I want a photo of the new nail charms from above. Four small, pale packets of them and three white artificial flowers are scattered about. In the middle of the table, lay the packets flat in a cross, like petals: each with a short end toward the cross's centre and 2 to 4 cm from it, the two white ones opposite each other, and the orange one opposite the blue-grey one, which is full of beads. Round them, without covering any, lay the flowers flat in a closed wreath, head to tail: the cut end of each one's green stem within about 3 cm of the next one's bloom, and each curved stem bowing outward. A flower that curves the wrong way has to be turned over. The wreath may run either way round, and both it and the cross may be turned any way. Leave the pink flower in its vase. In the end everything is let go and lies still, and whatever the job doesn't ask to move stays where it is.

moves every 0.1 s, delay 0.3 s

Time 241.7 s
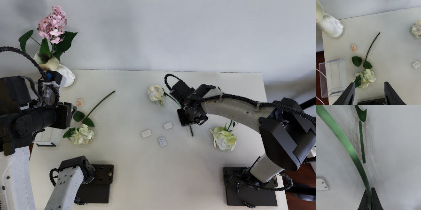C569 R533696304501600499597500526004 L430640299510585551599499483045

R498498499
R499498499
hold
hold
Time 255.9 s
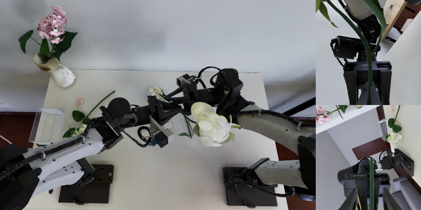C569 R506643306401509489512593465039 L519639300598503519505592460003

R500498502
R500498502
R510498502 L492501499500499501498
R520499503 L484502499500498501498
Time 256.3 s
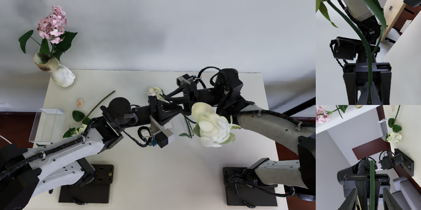C569 R506643306401509489512593465039 L519640299598504518504591459003

R535498501502500496500 L477510492495498505498
R548500499505500493500 L472521486490499509498
R559502490511499482500 L473543477479499517498
R565503484516499473500 L476560472470499524498
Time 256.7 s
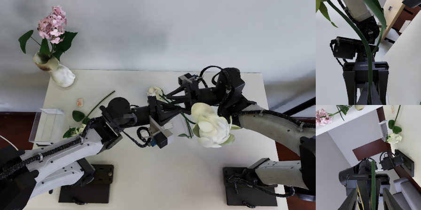C569 R510642308401510493511593465039 L517638299598503519504591459003

R572506476520499462500 L478574468463497530498
R585513469523501452500 L479582465460495534498
R599516465526502442500 L477582466460491536498
R609514461529502435500 L475577468462487537498
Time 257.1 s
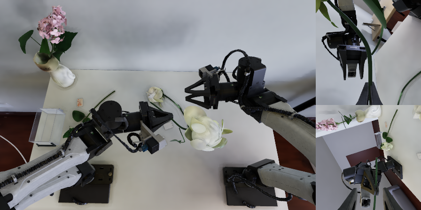C569 R525639311403524501523595478039 L511645291597520514491582443003

R612514457529500431500 L474569470465484536498
R608516454525498431500 L474565472467482536498
R597520458518497436500 L473566474469480537498
R590520467515498440500 L473564474471479537498
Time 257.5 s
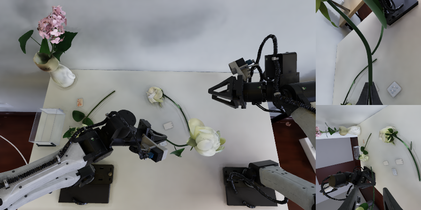C569 R551637310426562528564577499039 L506667278583555503472547417003

R579514477513499447500 L476555478477480532498
R568509483512498454500 L479547483482482527498
R545511489505498469500 L484534492490486518498
R527514494498498481500 L489524498495490511498
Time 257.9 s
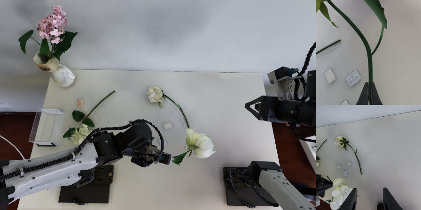C569 R578638300472583548596527509039 L500686267558581492474508404003

R512512498496497490500 L493514502499493506498
R507511499495498495500 L494510503501496504498
R504511499496499497500 L495507503502498502498
R503511499496499499500 L496506503
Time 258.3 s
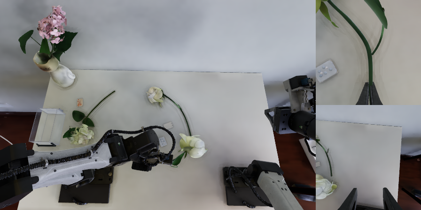C569 R588637297493583556599502511039 L497693264547587488485495401003

R502510500496499499500 L496506503
R501506500 L496506503
R499503500 L496506502
L496506501
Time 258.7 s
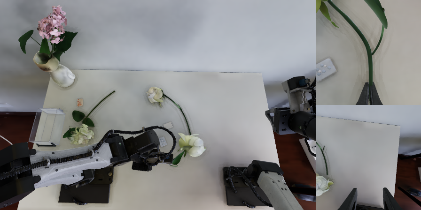C569 R589639297494584553599500511039 L497694264547588489486495401003

L496505500
L497503499
hold
hold
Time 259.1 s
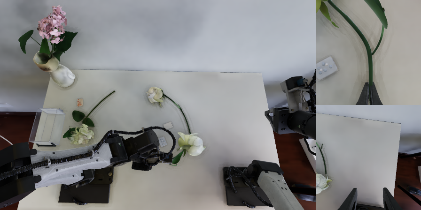C569 R589640297494585552599500512039 L496695265546588491487496401003

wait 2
L500501500
L500502500
L500502500500500500525
L500501500500500500525
L500501500499500500518
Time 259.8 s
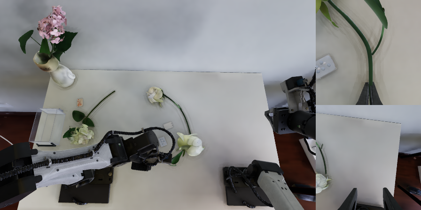C569 R589640297494585552599500512039 L496695265546589491487497401003

hold
hold
hold
L500494499
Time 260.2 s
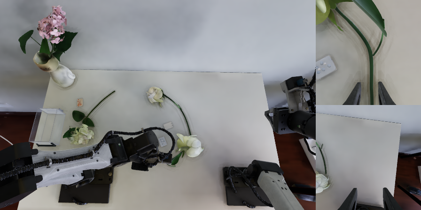C569 R589640297494585552599500512039 L496695265546588491487497401027

L500486499
L500475499
L501463499
L497462506500498500500
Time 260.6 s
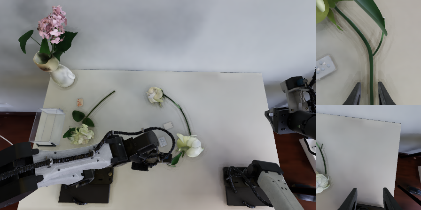C569 R589640297494585552599500512039 L496696265545589491487496401027

L487470510500495502500
L468482523499488505500
L456487534499483506500
L448488545500478505500
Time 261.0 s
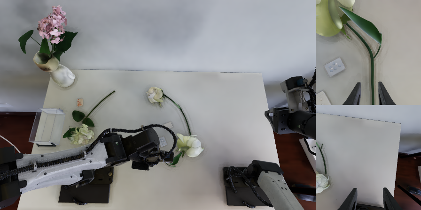C569 R589640297494585552599500512039 L497686267548587493489498401027

L443491547500477504500
L440494546499477503511
L441496544499478502511
L444496542499480500507
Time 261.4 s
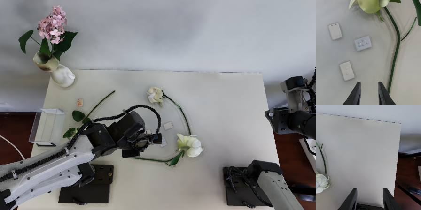C569 R589640297494585552599500512039 L483683283545589507516500401027

L448494542500481498500
L451492546500481495500
L453488550502481493500
L457489554505481491500
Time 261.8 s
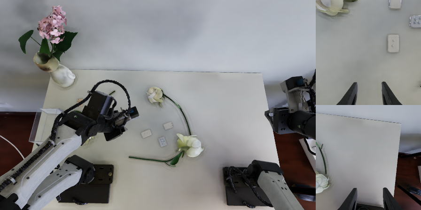C569 R589640297494585552599500512039 L462684300538590522546502411038

L460490557508481491500
L471498553509483491500
L479504549509485491500
L491507538509489492500
